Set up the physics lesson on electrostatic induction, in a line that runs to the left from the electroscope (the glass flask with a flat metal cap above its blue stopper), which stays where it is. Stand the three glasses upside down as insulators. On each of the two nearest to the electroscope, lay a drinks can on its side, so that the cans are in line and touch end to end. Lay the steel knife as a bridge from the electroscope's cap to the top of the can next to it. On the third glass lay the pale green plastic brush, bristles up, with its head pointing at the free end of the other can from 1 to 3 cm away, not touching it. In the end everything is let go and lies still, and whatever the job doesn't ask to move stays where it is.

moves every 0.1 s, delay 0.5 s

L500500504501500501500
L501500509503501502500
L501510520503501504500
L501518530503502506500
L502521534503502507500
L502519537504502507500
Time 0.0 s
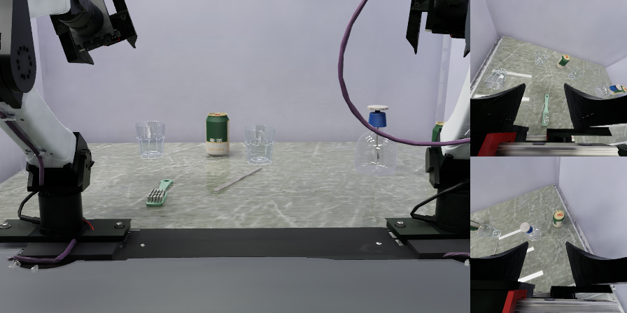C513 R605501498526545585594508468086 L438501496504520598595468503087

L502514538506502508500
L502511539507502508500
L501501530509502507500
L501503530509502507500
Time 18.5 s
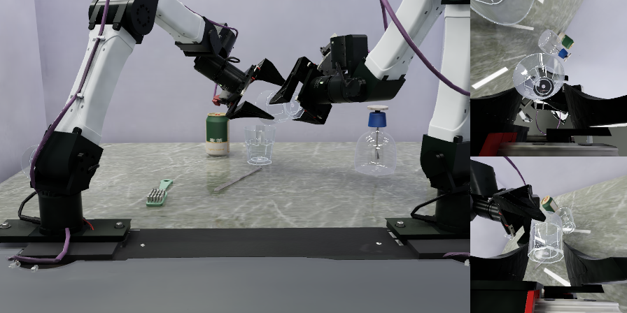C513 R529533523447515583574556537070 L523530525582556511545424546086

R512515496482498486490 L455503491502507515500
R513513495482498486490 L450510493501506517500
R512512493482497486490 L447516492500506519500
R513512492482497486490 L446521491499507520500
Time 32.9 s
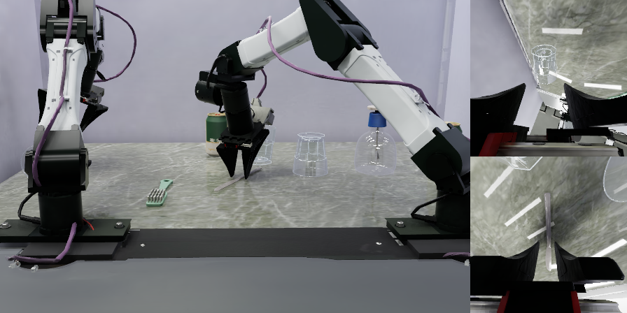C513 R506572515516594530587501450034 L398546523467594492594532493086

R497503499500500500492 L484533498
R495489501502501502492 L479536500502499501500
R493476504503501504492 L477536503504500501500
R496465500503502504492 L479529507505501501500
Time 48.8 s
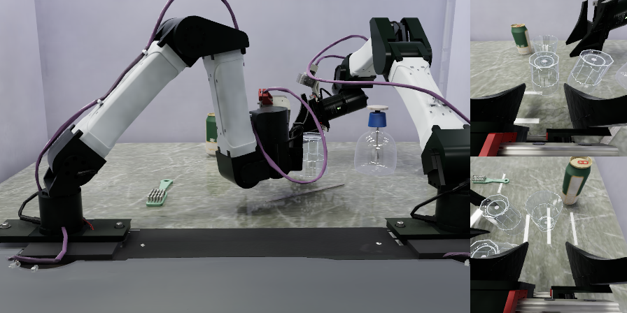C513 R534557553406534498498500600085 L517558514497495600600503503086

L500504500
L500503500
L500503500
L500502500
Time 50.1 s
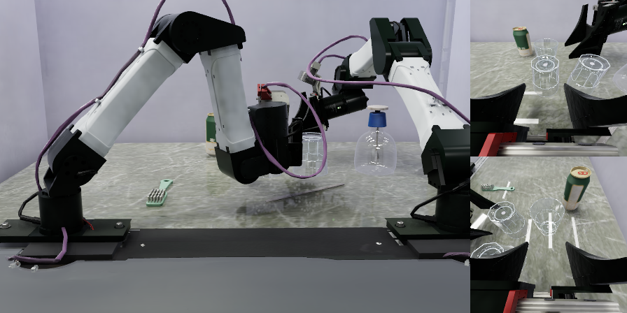C513 R533555552404529497497501600085 L517556514497495600600502504086

R474505500
R471500502
R472494505504500500500
R480490508505501500500
R486490509504502499500
R489492508503502499500
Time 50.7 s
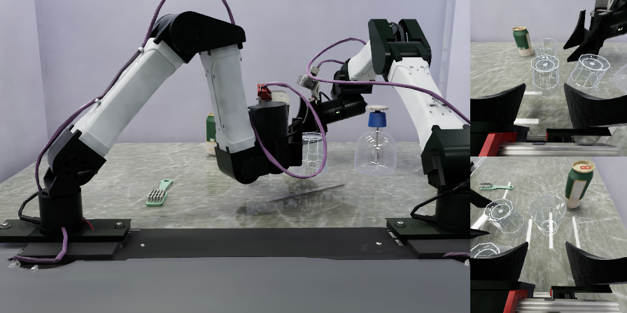C513 R531560550404528495497504600085 L517556514497495600600502504086

R489492508503502499500
R489493506503502499500
R487495504503502498500
R486495504503502498500
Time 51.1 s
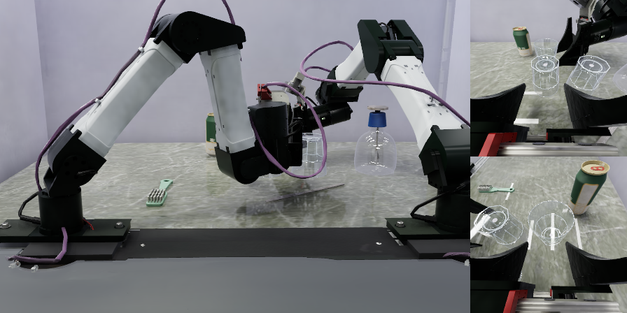C513 R522561549404527493494504600085 L517556514497495600600502504086

R486492506504502498500
R487490507504502499500
R487491507504502499500
R490491507503502499500
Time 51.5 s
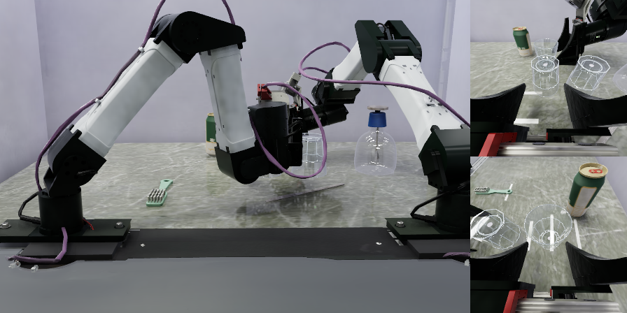C513 R520562550404527494495504600085 L517556514497495600600502504086

R492492507503502499500
R495492507503502499500
R497492506503502498500
R498493506503502498500
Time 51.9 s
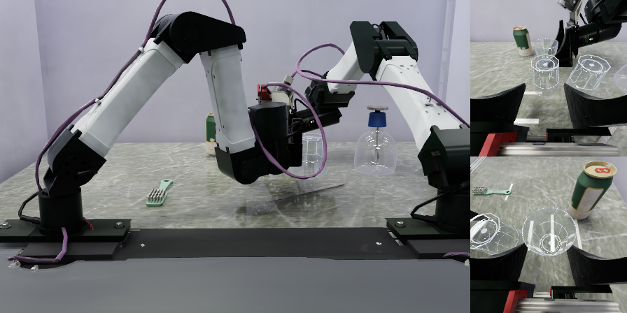C513 R516563550404527494495504600085 L517556514497495600600503504086

R498493506503502498500
R498493505503502498500
R498493505503502499500
R499492505503502499476
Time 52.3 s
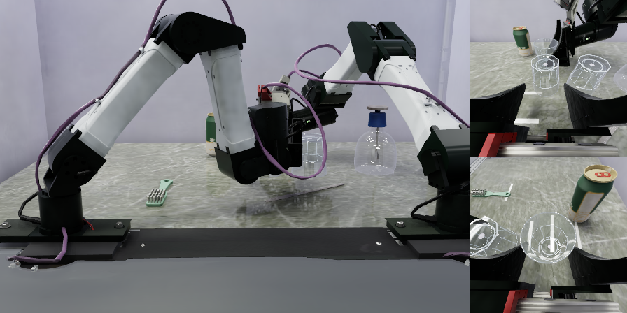C513 R514563550404527494495503600085 L517556514497495600600503504086

R499492504502501499476
R500494503502501500482
R500496501501500500487
R500495500501500501487
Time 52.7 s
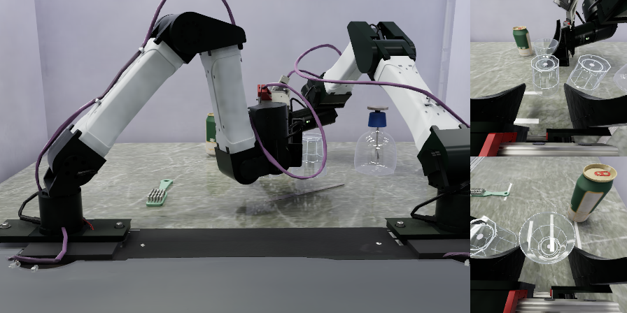C513 R514563550404528495496503600085 L517556514497495600600503504086

R499495500501499501487
R499496500
R500498500
R499487501502499501490
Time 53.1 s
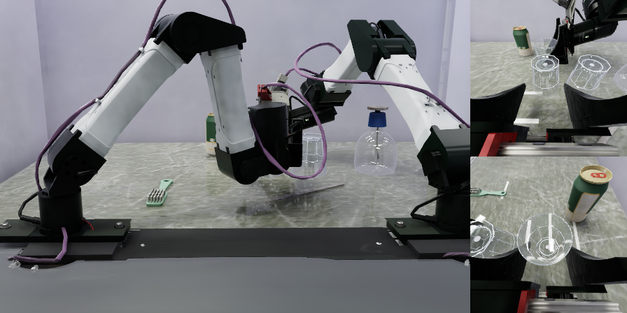C513 R514562551405530497497502600075 L517556514497495600600503504086

R499475502504499502490
R499466503502500502490
R499458503501500502490
R497458504495501503490
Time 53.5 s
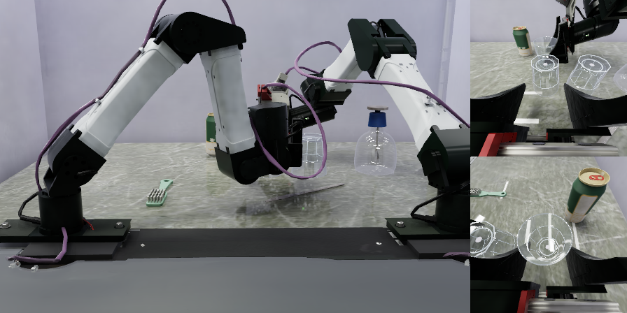C513 R514561552405530497498501600075 L517556514497495600600503504086

R496464502488502503490
R492470499479502504490
R488474496473502505490
R483475493469502505490
R479481489466502505490
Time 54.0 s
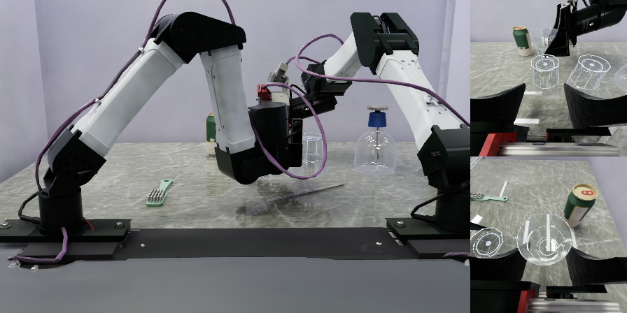C513 R513551553404528499498497600075 L517556514497495600600503504086

R479489487463502503490
R479493488463503502490
R482494492464504502490
R485498494464505501490
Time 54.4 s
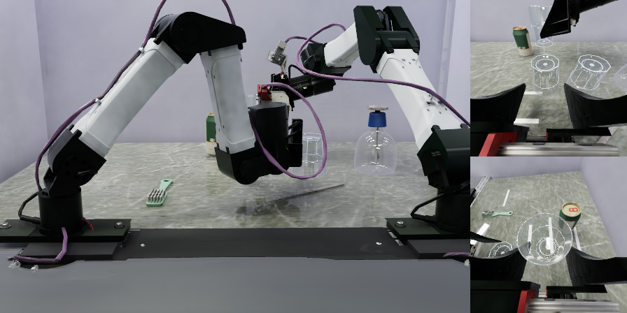C513 R511539555403525500502511599075 L517556514497495600600503504086

R488502496464507500490
R489502498466508500490
R490503500467509499490
R490504501468510499490
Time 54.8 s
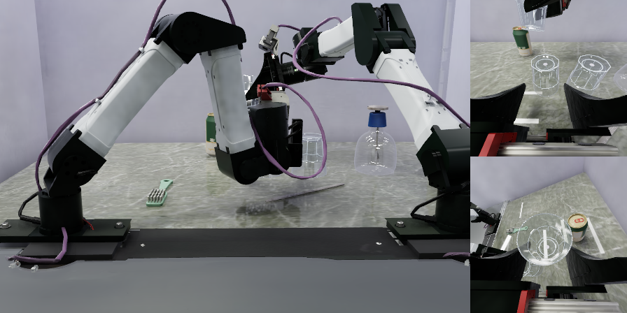C513 R505529552402522497506538592075 L517556514497495600600503504086

R492506502469511498490 L501490499500501499500
R493507502469512498490 L503481498500502497500
R493507501470512498490 L497469495499505496500
R493503500472512498490 L491456491499508494500
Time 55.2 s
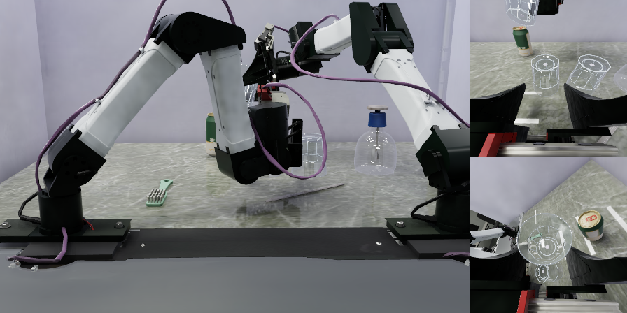C513 R501526549402520496510564576075 L517556514497495600600503504086

R493499499475511498490 L481450494500511493500
R492496498478510499490 L476453500502513492500
R493496499482509499490 L477467504502513495500
R493498498483508499490 L471477510502512497500
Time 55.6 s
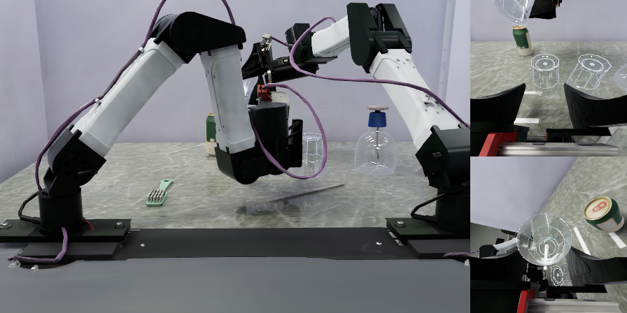C513 R499528548402521499517584552075 L517556514497496600600502503086

R492500498483507499490 L471478512502513497500
R492502498484506499490 L470475512503514497500
R494501499488505499490 L479476508503512496500
R494502499489504499490 L484479506503512497500
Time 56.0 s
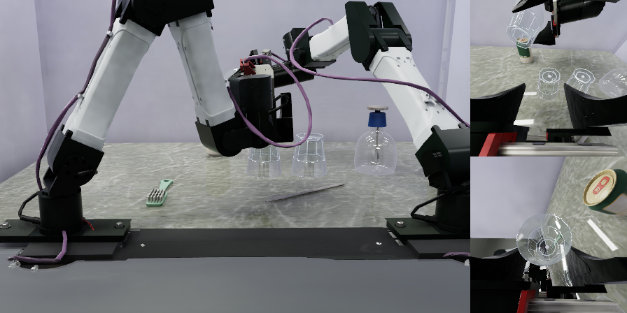C513 R498528545403523501523593528075 L510541512505495600600494495086

R494502500490504498490 L488484503501512498500
R494502499490503498490 L485488503500511499500
R494503499491503498490 L483487503500509498500
R495503499492502498490 L487487501501508498500
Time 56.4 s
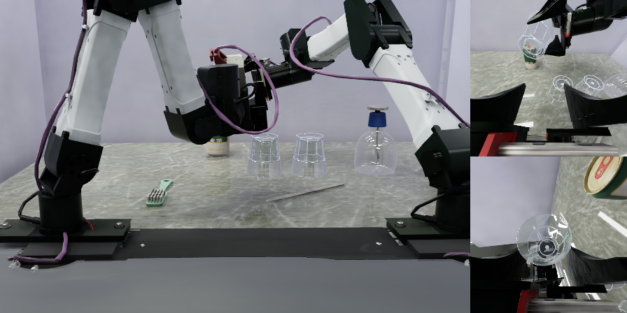C513 R495528543403525501525596511075 L498536517511493599599492488086

R496503501493502498490 L492491499500508499500
R497503502494502499490 L494494498500507500500
R497504503495502499490 L494495498500506500500
R496507503495502498490 L493496498500506500500
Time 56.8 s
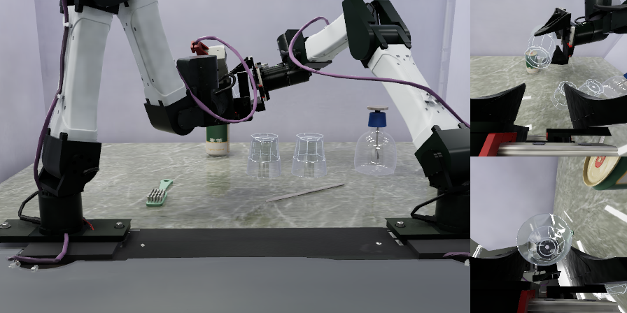C513 R494528542403525500525597502075 L493532519518492598598489481086

R496509502494502498490 L491497499500505500500
R495511502493502498490 L490497500500505499500
R496511503494502498490 L492495499501505499500
R497511504496502498490 L496495497501504499500
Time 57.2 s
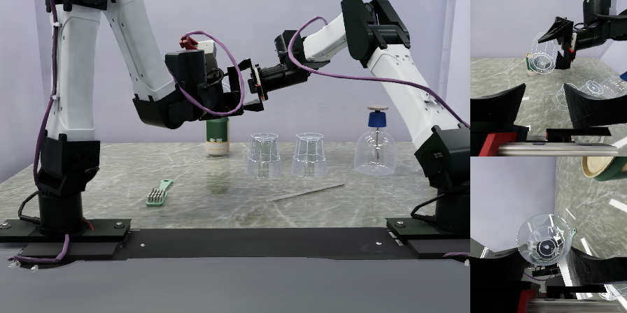C513 R493528541403526499526596497075 L491531520522492597597488477086

R498512505497501498490 L498494496501503499500
R499512505498501498490 L499493495501503499500
R498512505 L498493495
R498513505 L498493496
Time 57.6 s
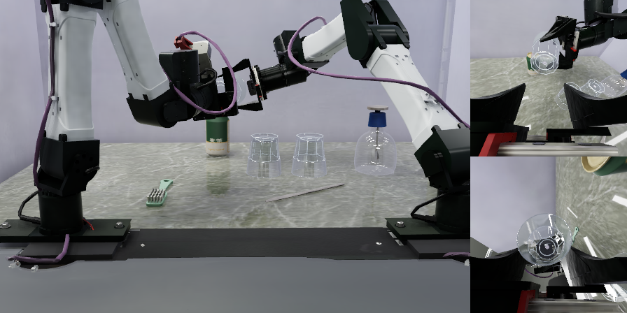C513 R492528540404526498527596492075 L489532521525494597596488474086

R499514505 L498494497
R499514504 L498497499
R499515503
R500512502
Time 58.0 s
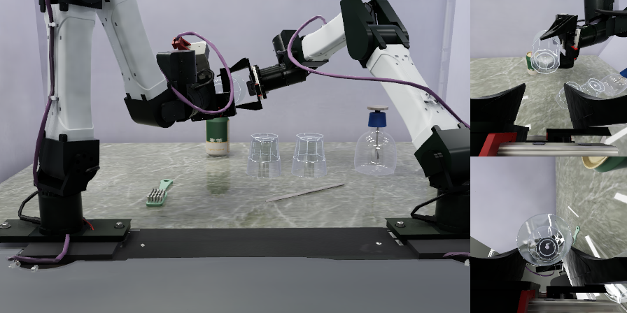C513 R492527540404527498527596491075 L489532521527494596595488472086

R500505501
hold
R500495500
R500495500
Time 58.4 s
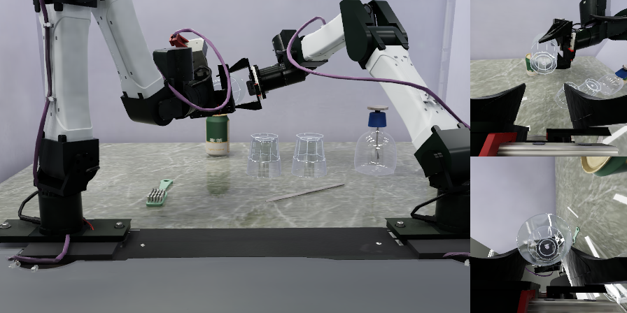C513 R492528541404527498527596490075 L488530520528493596595488471086

R500496499
R500497499
R500497499
R500497499
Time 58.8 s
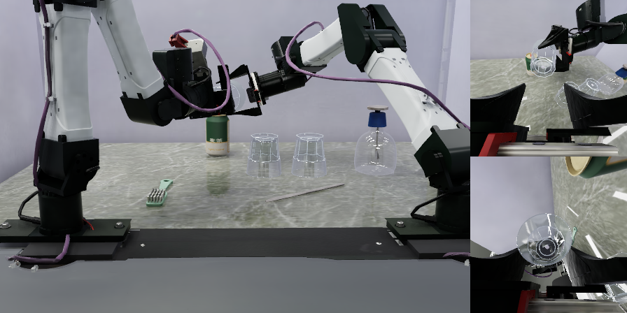C513 R492532541404529498529595488075 L488531520528493596595488471086

R500497499
R500497499
R500497499
R500497499 L501500506
R500497499 L502500512
R500497499 L505499524501499500500
R500497499 L510499536
R500497499 L515500542
R500498499 L516501542
R500498499 L515502534
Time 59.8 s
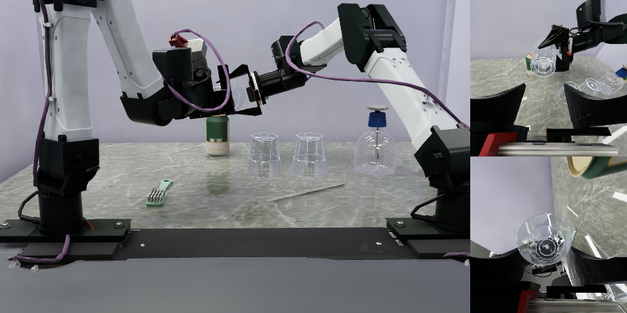C513 R492531541404529498529595488075 L487530521528493596595488472086

R500498499 L514503528
L511506518
R501498499 L509508513
R501498499 L507508508
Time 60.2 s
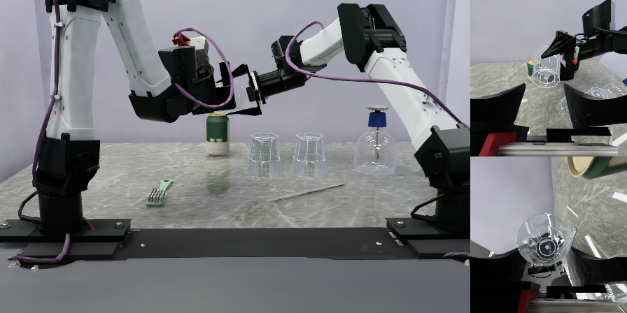C513 R492531541404528498528595489075 L489529532525491596596487474086

R501497500 L507507507
R500497500 L506507506
R500496500 L506506506
R500496500 L505506505
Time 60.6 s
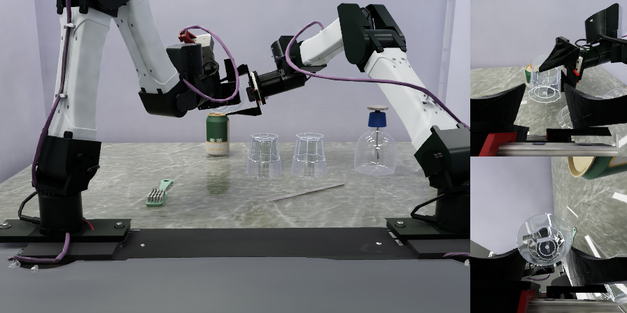C513 R492531541404528498528595489075 L491528538526491596595487473086

R500496500 L505506505
R500496500 L504505504
R500497500 L503503503
L501501501500500500466
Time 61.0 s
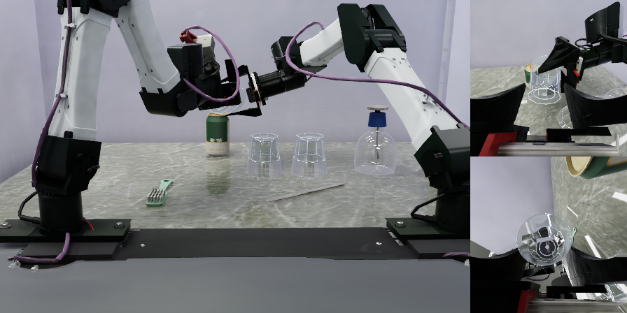C513 R492532541404529498529595488075 L491528538527491596595487473086

L501499501501500500466
L500500500501500500475
L500500500501500500482
L500499500501500500482
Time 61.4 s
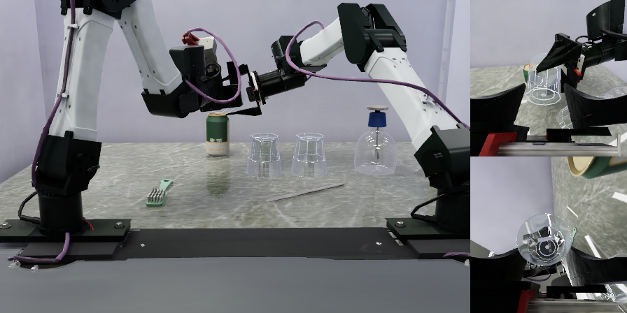C513 R492531541404528498528595489075 L492530539527493596595488472086

L500499500501500500482
hold
hold
R500499500500500500514
